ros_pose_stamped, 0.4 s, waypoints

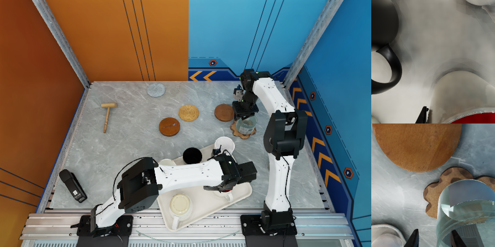R 438 -247 88, -1 9 -100, 17 -98 -9, 32. L 147 -107 65, 23 4 -97, 0 -100 -5, 11. Camera -90 1 847, 55 0 -84, 0 -100 0
right_pose: {position: {x: 0.4376, y: -0.2468, z: 0.0884}, orientation: {x: -0.995, y: -0.086, z: 0.003, w: 0.046}}
right_gripper: {position: 0.0320}
left_pose: {position: {x: 0.1469, y: -0.1066, z: 0.0654}, orientation: {x: -0.993, y: 0.004, z: -0.118, w: 0.023}}
left_gripper: {position: 0.0110}

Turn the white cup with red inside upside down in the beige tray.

right_pose: {position: {x: 0.4227, y: -0.2426, z: 0.1539}, orientation: {x: -0.995, y: -0.045, z: -0.040, w: 0.080}}
right_gripper: {position: 0.0324}
left_pose: {position: {x: 0.1482, y: -0.1098, z: 0.1680}, orientation: {x: -0.991, y: -0.005, z: -0.129, w: -0.035}}
left_gripper: {position: 0.0000}
